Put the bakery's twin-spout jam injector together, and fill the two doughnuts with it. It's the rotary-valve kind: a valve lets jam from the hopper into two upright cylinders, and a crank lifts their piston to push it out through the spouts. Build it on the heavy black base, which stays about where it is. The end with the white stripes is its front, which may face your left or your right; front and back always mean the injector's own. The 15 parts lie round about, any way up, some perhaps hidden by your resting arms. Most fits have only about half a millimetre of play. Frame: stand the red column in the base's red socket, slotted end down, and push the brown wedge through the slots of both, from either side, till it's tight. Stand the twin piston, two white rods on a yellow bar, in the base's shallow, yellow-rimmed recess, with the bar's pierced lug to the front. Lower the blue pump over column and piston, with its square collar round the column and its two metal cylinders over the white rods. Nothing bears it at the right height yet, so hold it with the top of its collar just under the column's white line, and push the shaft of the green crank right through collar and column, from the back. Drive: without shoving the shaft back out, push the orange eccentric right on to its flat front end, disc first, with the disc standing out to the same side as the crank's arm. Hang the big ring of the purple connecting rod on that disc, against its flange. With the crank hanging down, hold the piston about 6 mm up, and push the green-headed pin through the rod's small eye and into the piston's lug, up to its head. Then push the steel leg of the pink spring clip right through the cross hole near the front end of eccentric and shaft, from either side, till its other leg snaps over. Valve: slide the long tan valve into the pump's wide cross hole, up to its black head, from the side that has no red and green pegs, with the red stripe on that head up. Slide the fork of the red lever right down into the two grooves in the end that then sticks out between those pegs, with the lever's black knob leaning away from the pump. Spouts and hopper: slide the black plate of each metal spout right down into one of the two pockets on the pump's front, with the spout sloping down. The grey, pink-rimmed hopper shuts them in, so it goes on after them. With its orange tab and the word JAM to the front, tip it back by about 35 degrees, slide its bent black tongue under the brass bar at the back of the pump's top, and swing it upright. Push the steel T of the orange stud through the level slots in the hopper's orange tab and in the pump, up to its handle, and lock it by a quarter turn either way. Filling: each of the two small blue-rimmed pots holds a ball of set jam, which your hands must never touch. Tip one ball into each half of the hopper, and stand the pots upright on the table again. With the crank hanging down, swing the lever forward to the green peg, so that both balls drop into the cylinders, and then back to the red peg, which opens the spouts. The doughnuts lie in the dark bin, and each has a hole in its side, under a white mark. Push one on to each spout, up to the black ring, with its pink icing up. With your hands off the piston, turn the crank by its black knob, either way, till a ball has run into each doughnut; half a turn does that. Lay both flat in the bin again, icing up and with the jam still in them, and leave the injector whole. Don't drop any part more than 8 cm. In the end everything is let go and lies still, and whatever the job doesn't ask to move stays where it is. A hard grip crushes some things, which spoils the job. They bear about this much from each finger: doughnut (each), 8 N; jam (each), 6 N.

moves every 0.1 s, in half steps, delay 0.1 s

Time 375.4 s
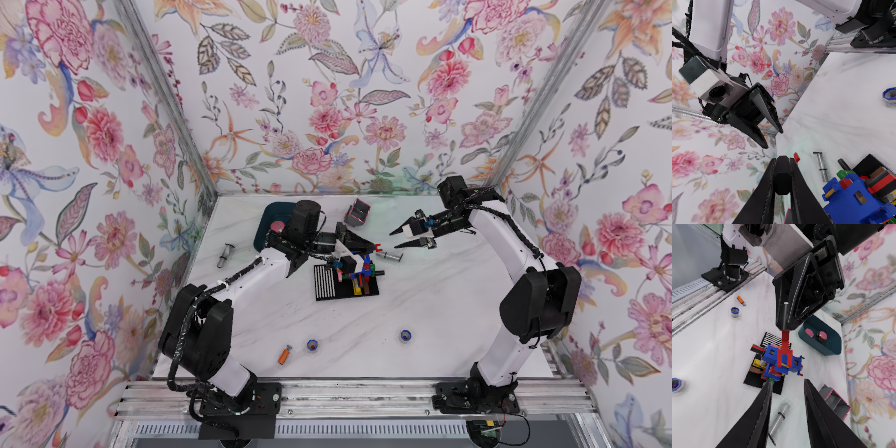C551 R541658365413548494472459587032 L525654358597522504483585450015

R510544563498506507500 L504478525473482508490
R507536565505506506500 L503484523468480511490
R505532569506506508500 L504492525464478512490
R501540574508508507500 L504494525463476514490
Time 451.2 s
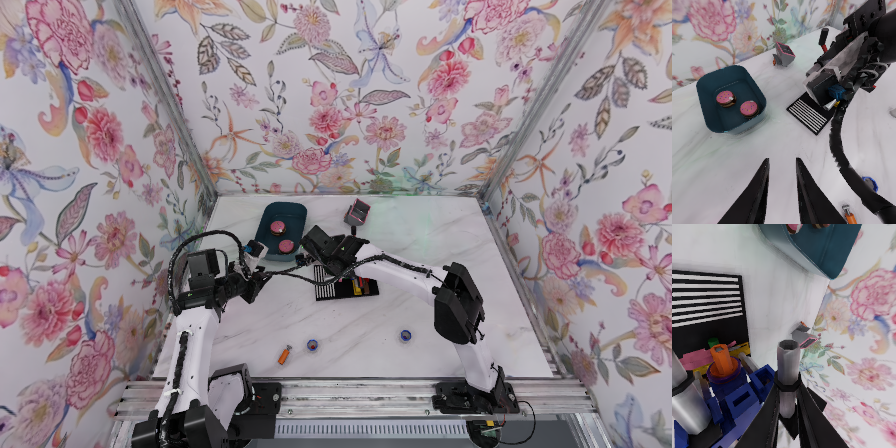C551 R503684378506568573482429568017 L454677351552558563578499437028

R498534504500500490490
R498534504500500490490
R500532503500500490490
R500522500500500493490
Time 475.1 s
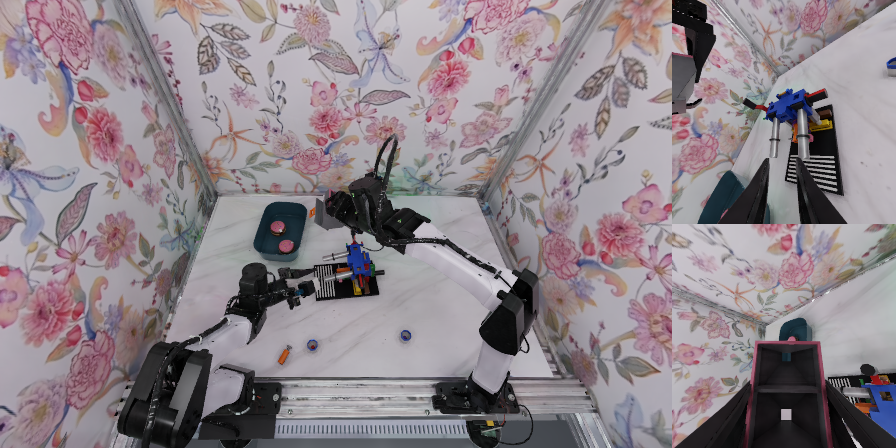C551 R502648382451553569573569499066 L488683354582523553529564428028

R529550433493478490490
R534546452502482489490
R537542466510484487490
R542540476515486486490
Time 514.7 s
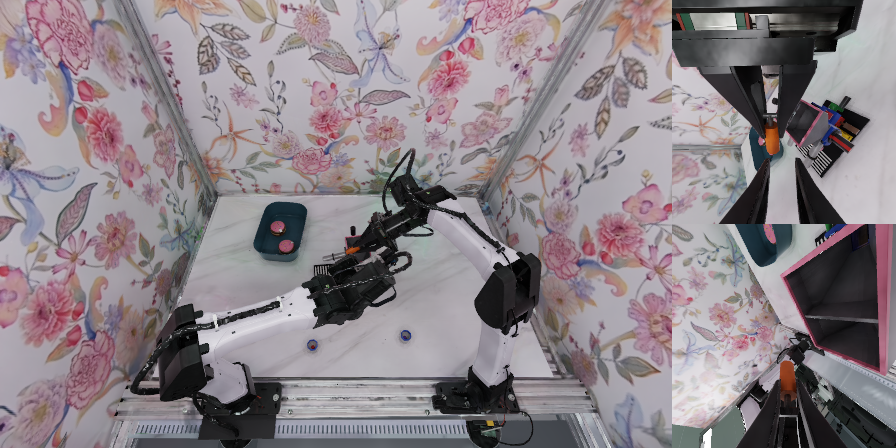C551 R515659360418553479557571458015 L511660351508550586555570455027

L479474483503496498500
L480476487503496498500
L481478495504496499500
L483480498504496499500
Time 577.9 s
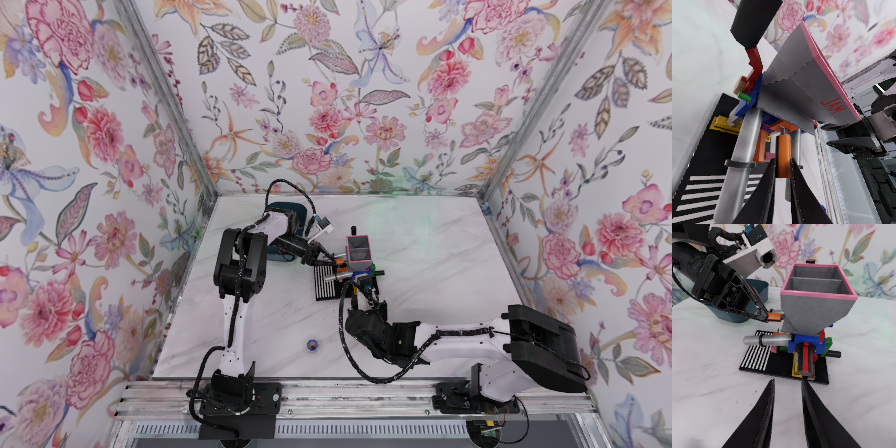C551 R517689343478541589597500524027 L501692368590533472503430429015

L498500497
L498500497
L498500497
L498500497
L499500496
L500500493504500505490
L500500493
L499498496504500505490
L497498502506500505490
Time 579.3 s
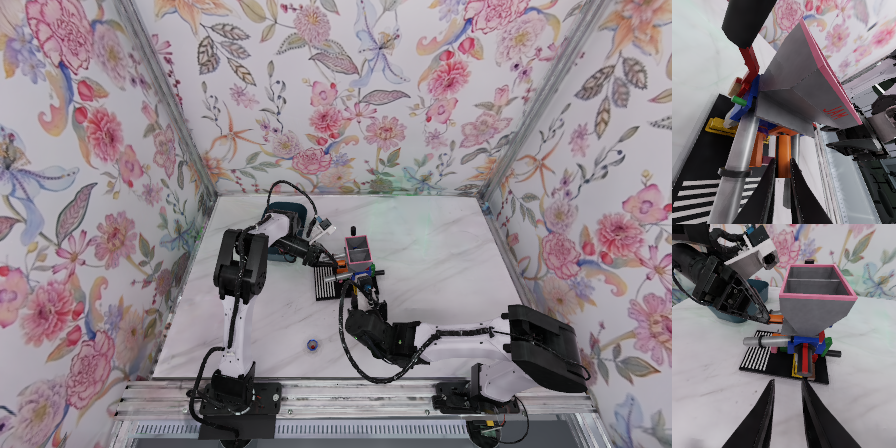C551 R517689343478541589597500524027 L502693367590533472503430428015

L493498500
L493498500
L494498499
L494498499
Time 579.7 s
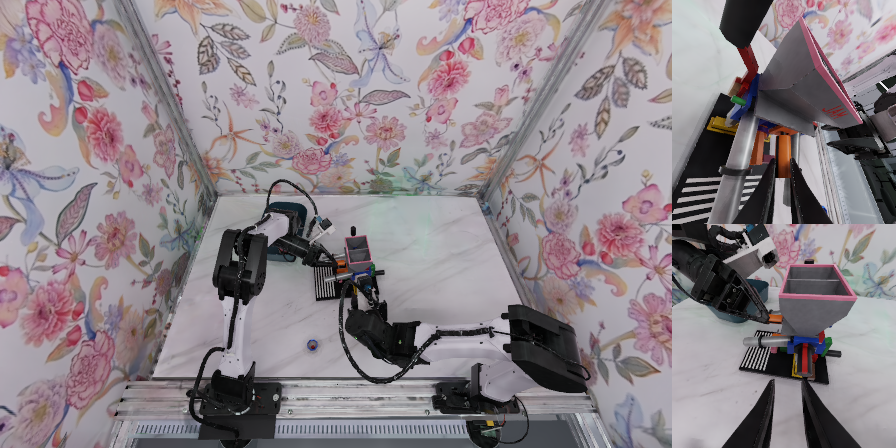C551 R517689343478541589597500524027 L502693367589535472504431427015

L496498501
L496498501
hold
hold
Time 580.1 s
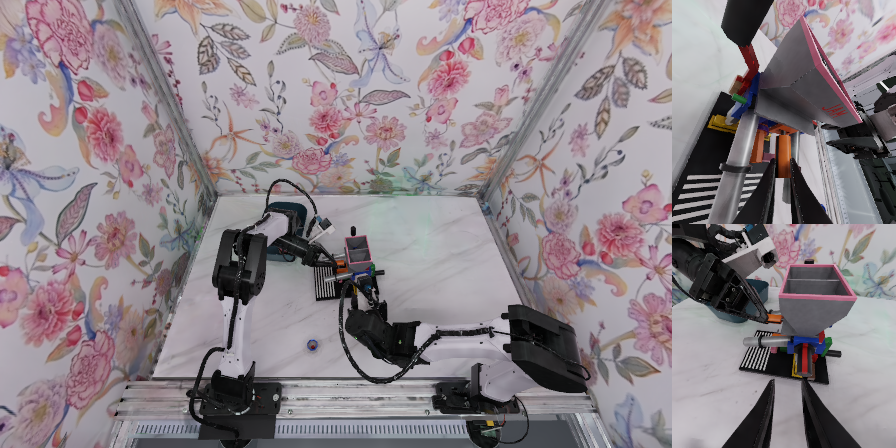C551 R517689343478541589597500524027 L501692367589536472505431428015

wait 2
L502500503
L502500503
L502500503
L504500502
L507500502505500496490
L507500502
L506500501
L506500501
L506500501
L506500501
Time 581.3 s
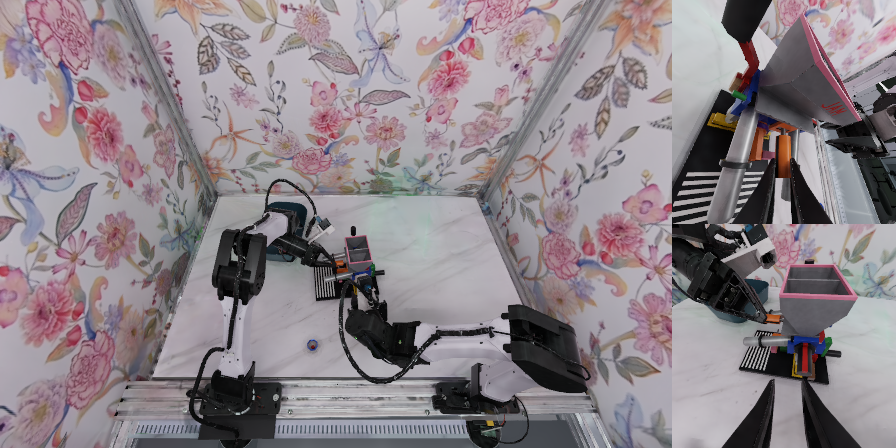C551 R517689343478541589597500524027 L501692367589536472505431428015

L506500501
L506500501
L506500501
L504500499
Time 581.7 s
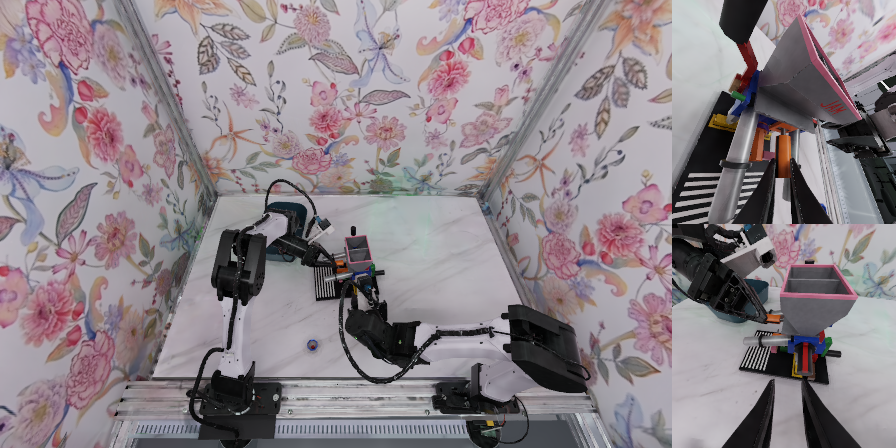C551 R517689343478541589597500524027 L501693367589536472505432427015

L504500499
hold
hold
L498500501498498501490
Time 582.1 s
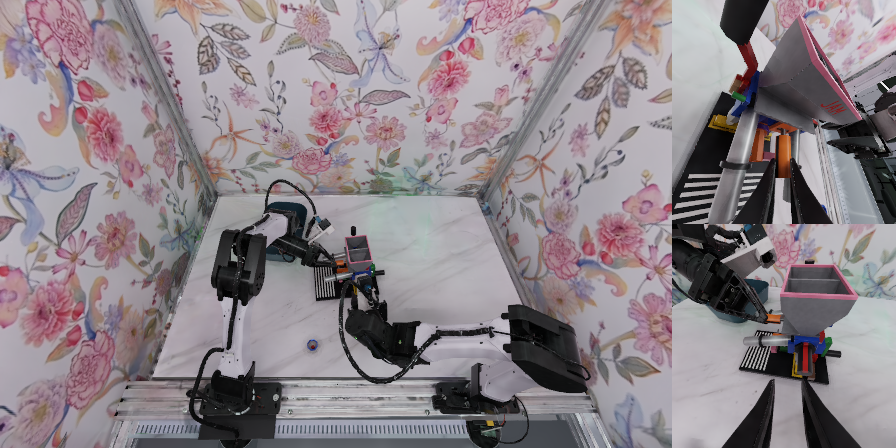C551 R517689343478541589597500524027 L501693367589536473505431427015

L491500502
L491500502
L492500503
L492500503
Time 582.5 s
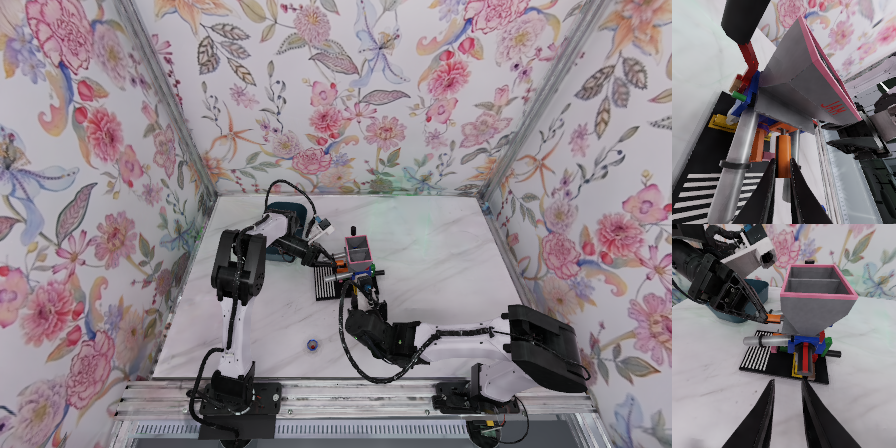C551 R517689343478541589597500524027 L501693367589536473505431428015

L492500503
L492500503
L492500503
L492500503
L492500503
L494500502
L494500502
L496500501
hold
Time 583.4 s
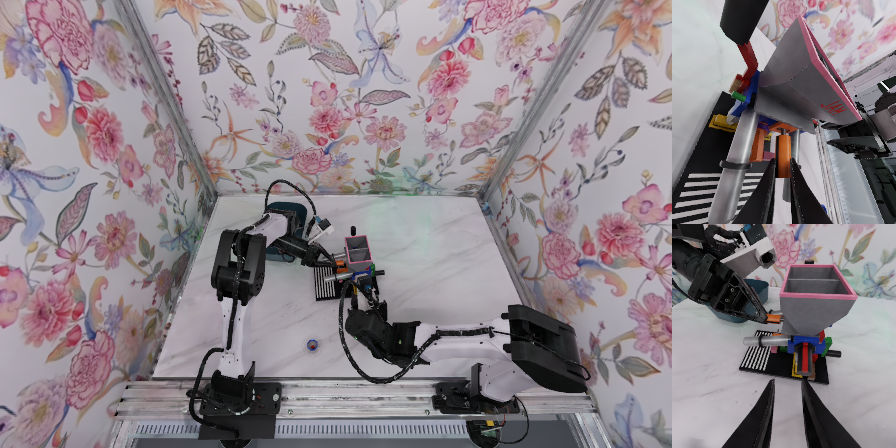C551 R517689343478541589597500524027 L501693367589536473505432427015

hold
hold
hold
hold
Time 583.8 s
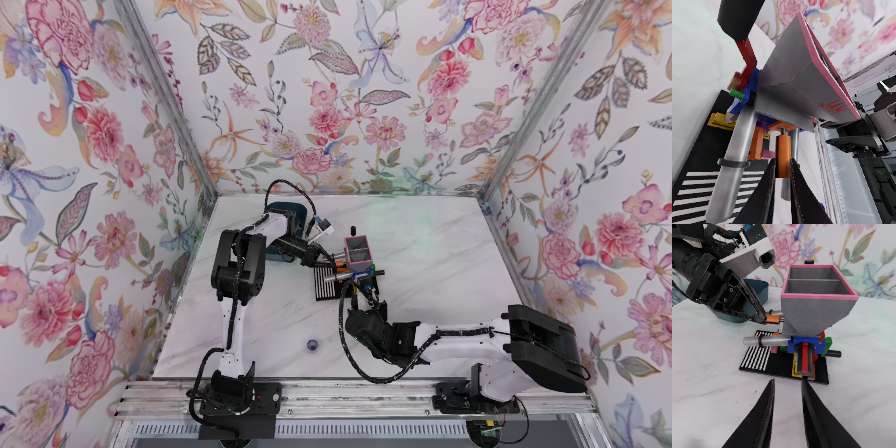C551 R517689343478541589597500524027 L500692367589536472506431428015

L499500506
L500500507
L502500506
L501502502
hold
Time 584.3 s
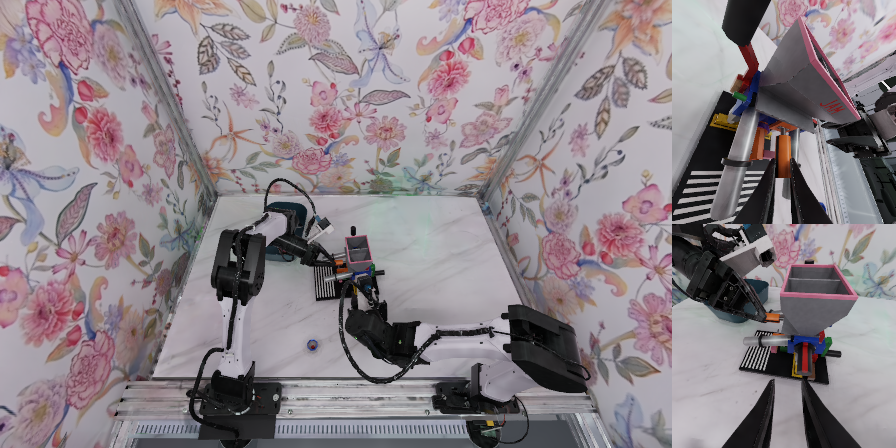C551 R517689343478541589597500524027 L500692367589537473506432427015

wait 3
L503502500
L504502499
L506500501
L507500500
L508500501
L508500501
L507500500
L507500500
L508500497
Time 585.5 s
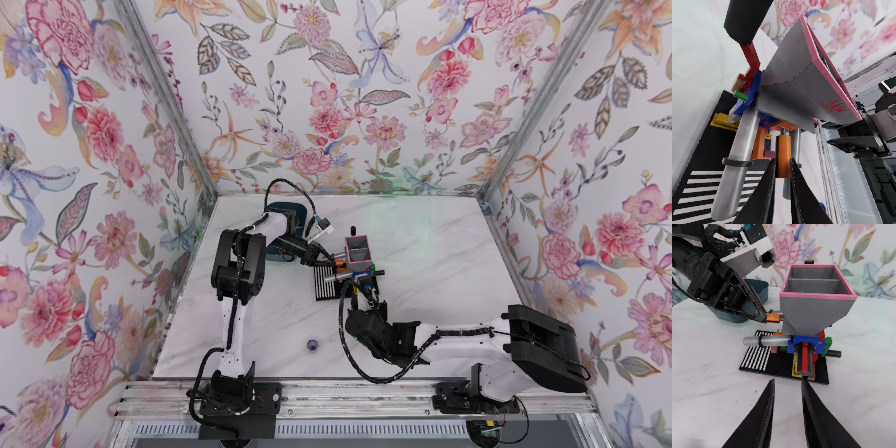C551 R517689343478541589597500524027 L500692367589537473506431428015

L508500497
L506500495
L505500494
L505500496
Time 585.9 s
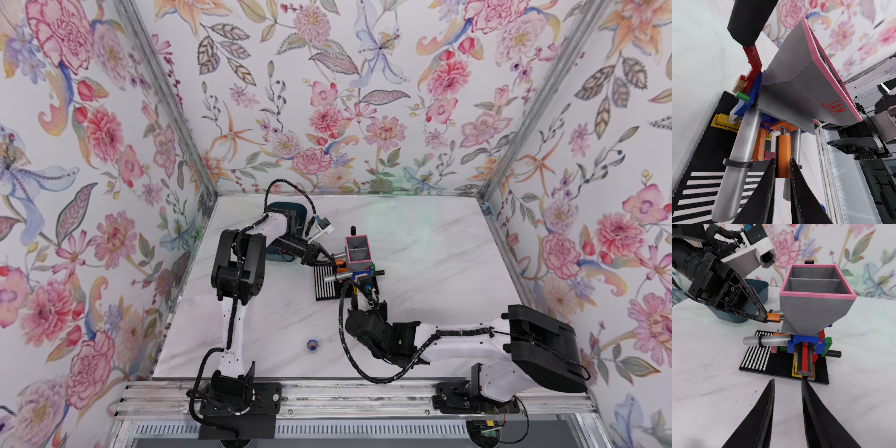C551 R517689343478541589597500524027 L501692368590536473506431428015

L504500499
L504500502
L502500503
L504500505
L502500506
L502500506
L502500506
L502500503
L503500500
L504500499
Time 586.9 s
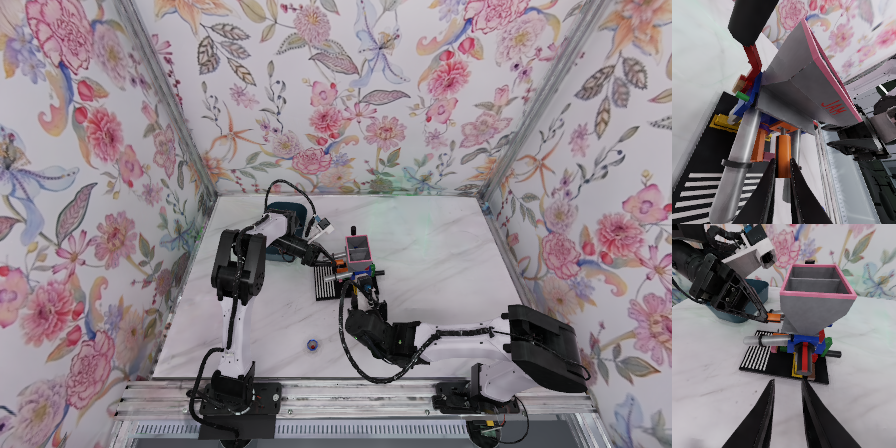C551 R517689343478541589597500524027 L501692368590535473506430428015

L506500501
L506500501
L506500501
L506500501
L506500501
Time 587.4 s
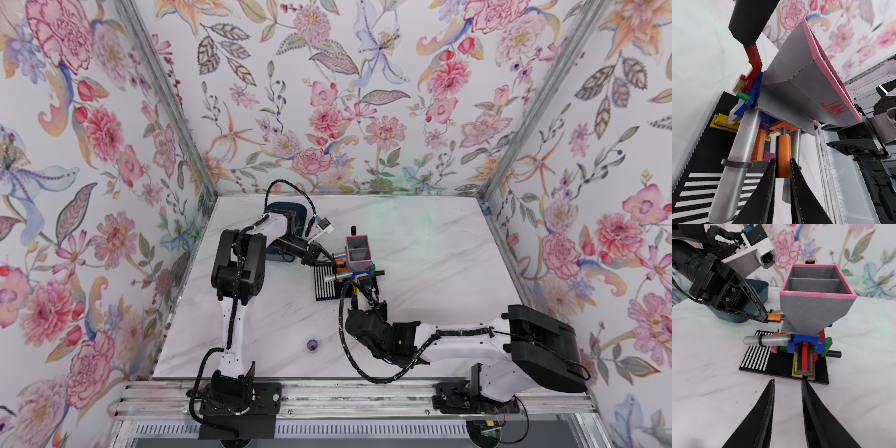C551 R517689343478541589597500524027 L501692368590535473506430429015

L504500499
L504500499
hold
hold
hold
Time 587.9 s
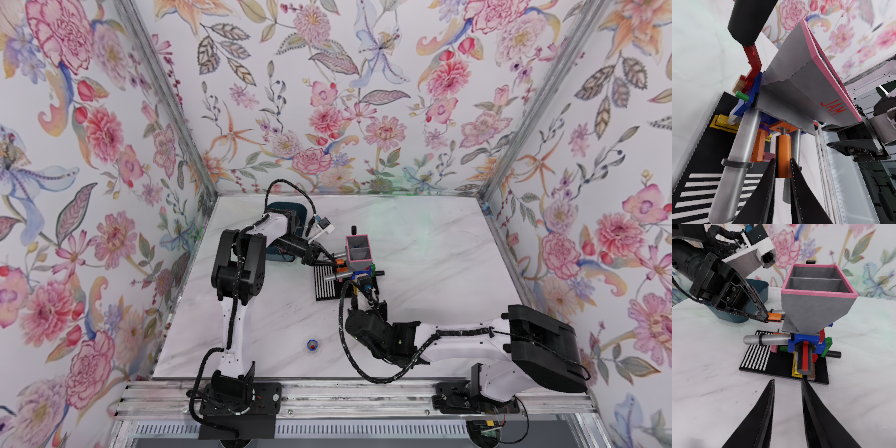C551 R517689343478541589597500524027 L501692368590535473506430429015

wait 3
L503502498
L505502496
L505500496
L506500495
L505500494
L507502492
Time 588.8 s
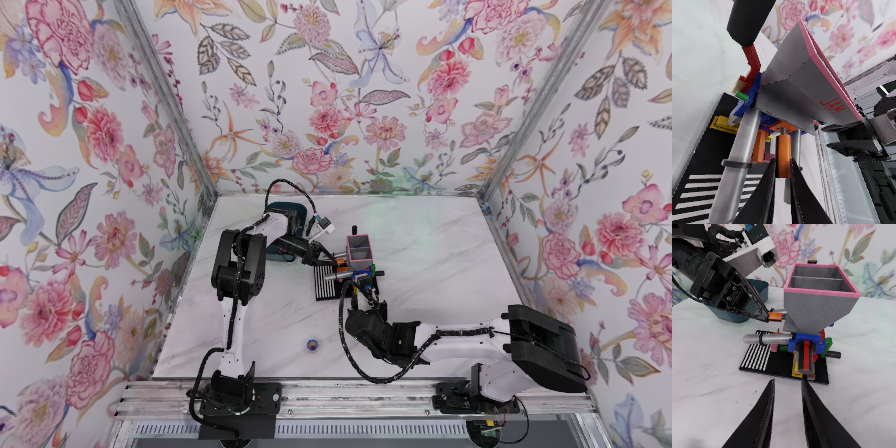C551 R517689343478541589597500524027 L501692368590535473506430429015

L507502492
L498500494
L492500493
L492500493
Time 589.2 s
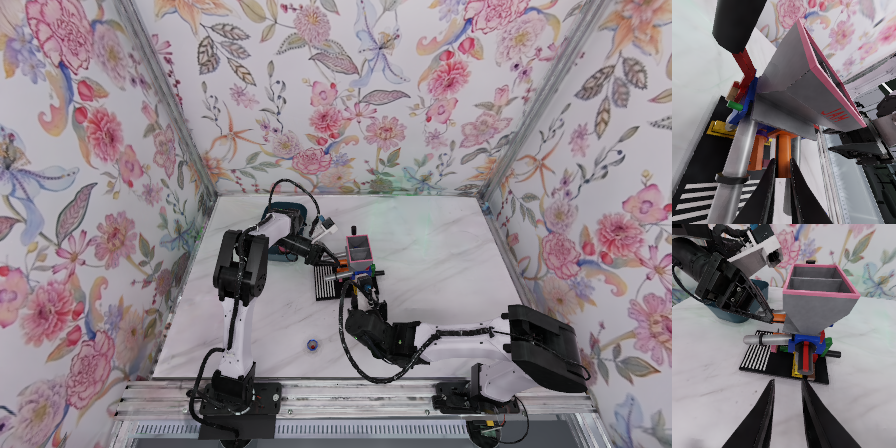C551 R517689343478541589597500524027 L503692368589536473505432427015

L494500495
L496500498
hold
L497500500
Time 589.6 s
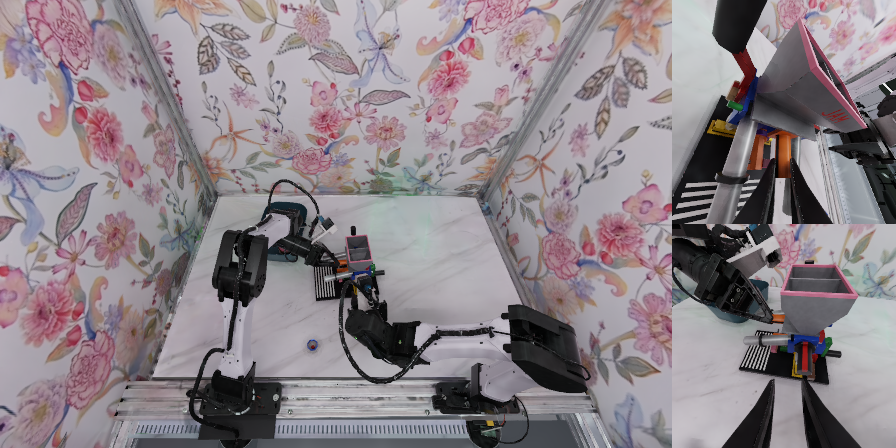C551 R517689343478541589597500524027 L503692367589536473506432427015

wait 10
L500500500504500499506
L504502502511500502500
L504502502522500503500
L504502502532500503500
L504502505541500504500
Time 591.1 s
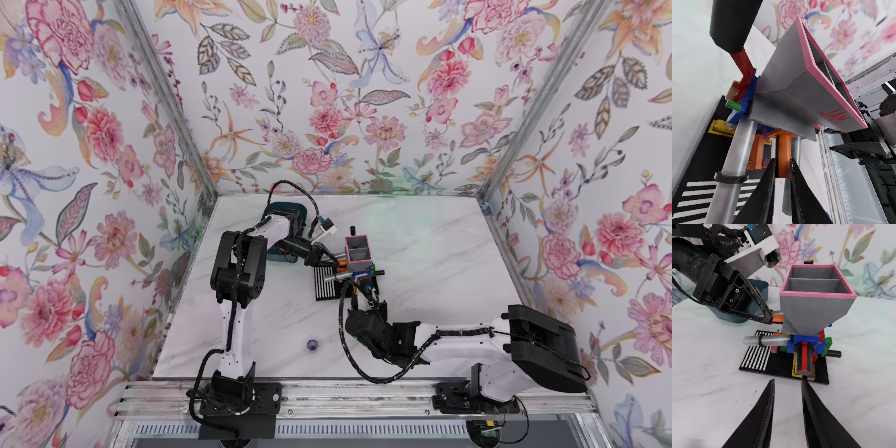C551 R517689343478541589597500524027 L503693367589538476506436423016

L505502506545500506500
L505502506545500506500
L505502506545500506500
L506502508546500505500
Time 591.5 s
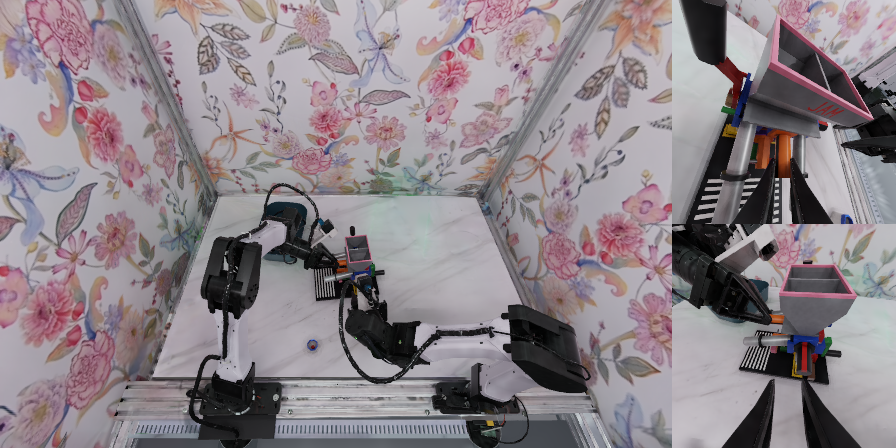C551 R517689343478541589597500524027 L503693367588544485508453412016

L508502507545500503500
L508502507544500504500
L508500507544500504500
L506500508544500504500
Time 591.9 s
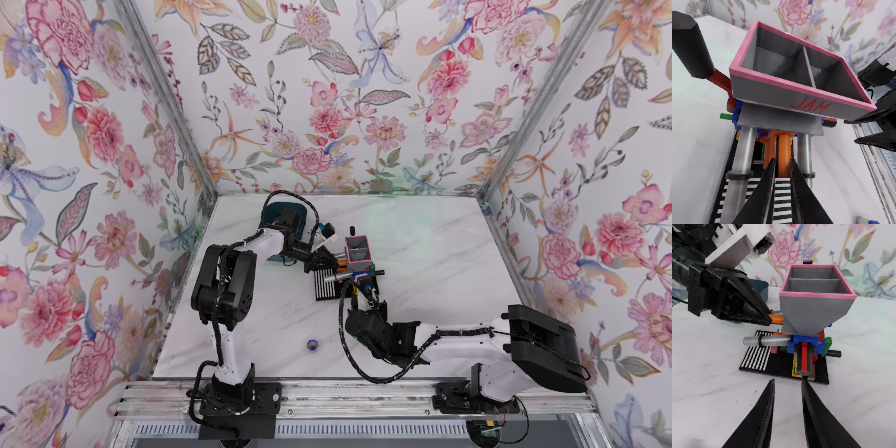C551 R517689343478541589597500524027 L503693368587548495510472404016

L506500505544500504500
L506500508546500505500
L506500508546500505500
L506500508548502504500
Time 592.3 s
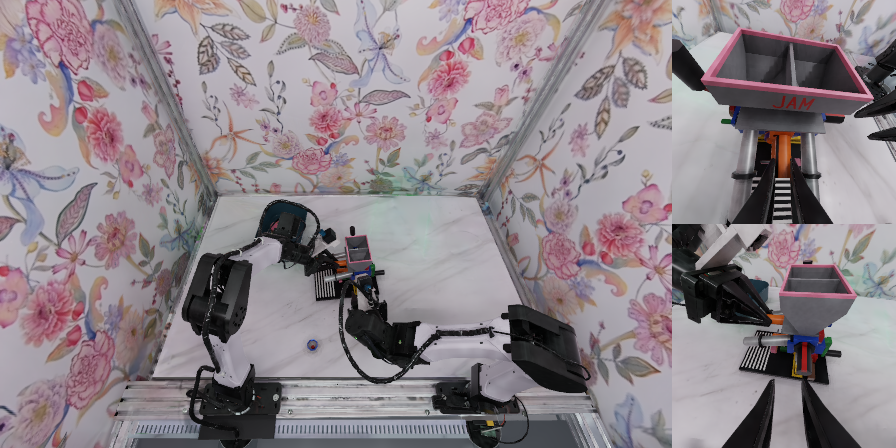C551 R517689343478541589597500524027 L503692368586551506512491401016

L506500508548502504500
L506500508549502505500
L506500508549500505500
L506500508549500505500
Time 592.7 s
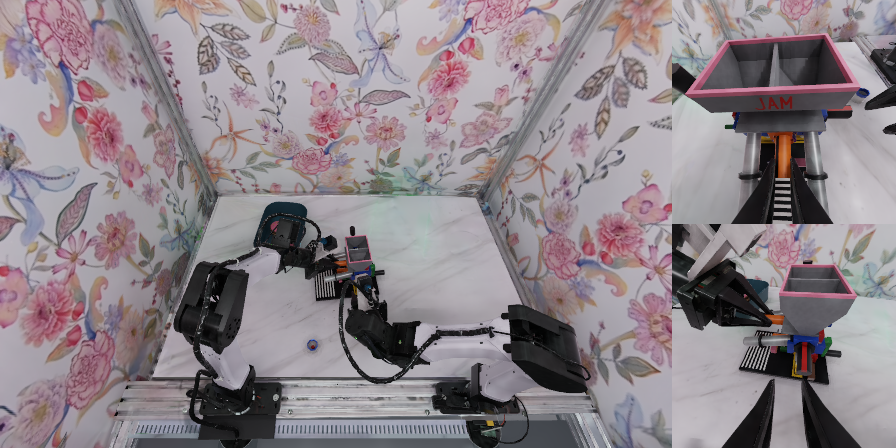C551 R517689343478541589597500524027 L503692368585550516512512401016

L503500508549502505500
L503500508548502506500
L503500508548502506500
L503498508548500506500
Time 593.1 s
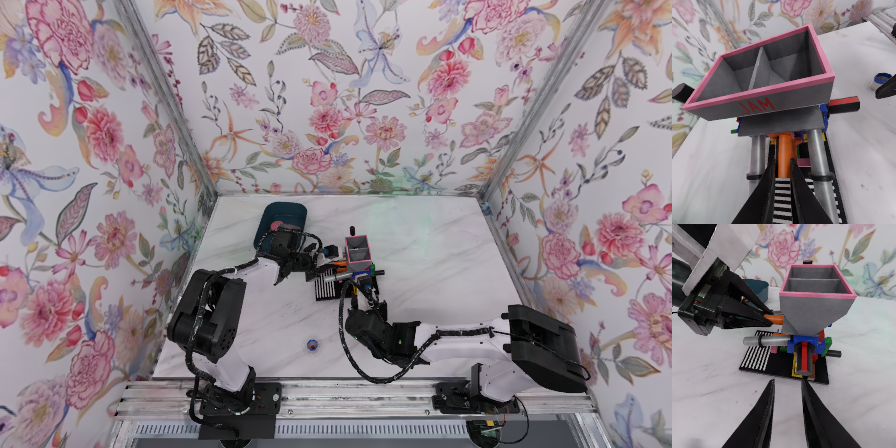C551 R517689343478541589597500524027 L503692368584548527512532406016

L503498508549500505500
L503498508549500505500
L503498508549500505500
L503498508548500506500
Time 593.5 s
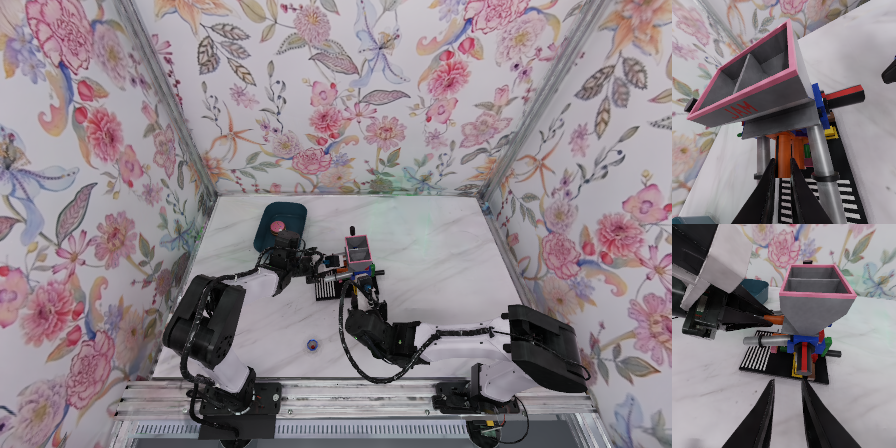C551 R517689343478541589597500524027 L503692368583543537511551415016

L503498508548500506500
L503498508545500506500
L503498508539498505500
L505498506528498504500
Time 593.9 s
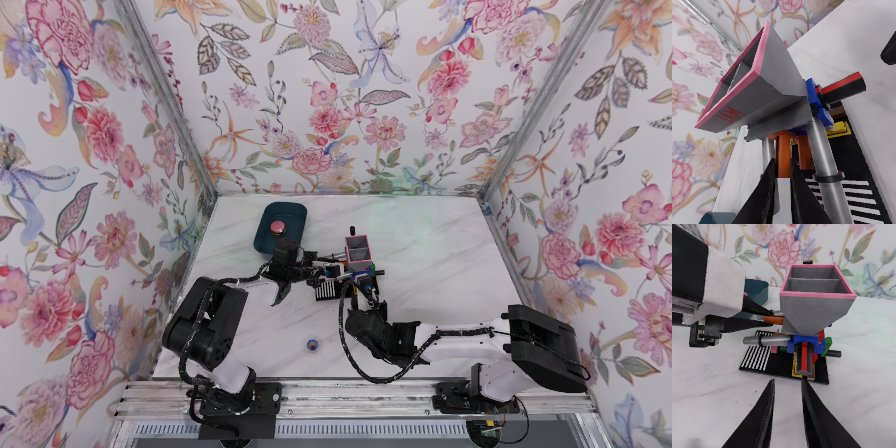C551 R517689343478541589597500524027 L503692369582537544510566426016

L503498508520500503500
L502498506514500502500
L504498505511500502500
L504500505508500501500
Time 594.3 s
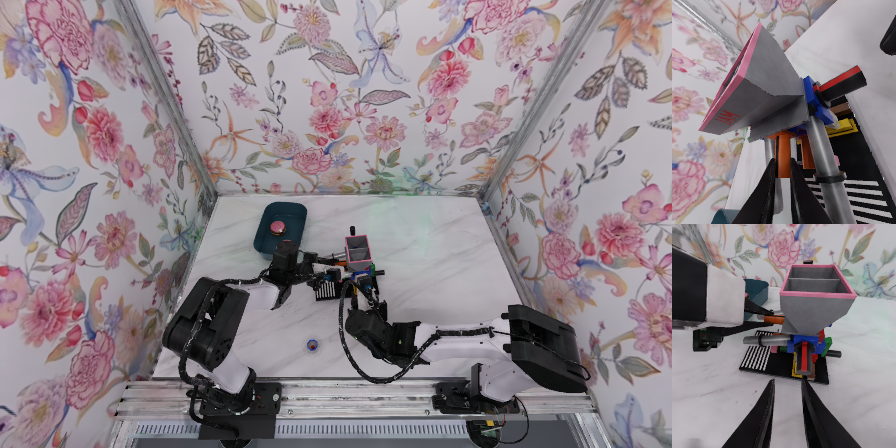C551 R517689343478541589597500524027 L503692369581535546510570429016

L504498505508500501500
L504500505507500500500
L502500503
hold
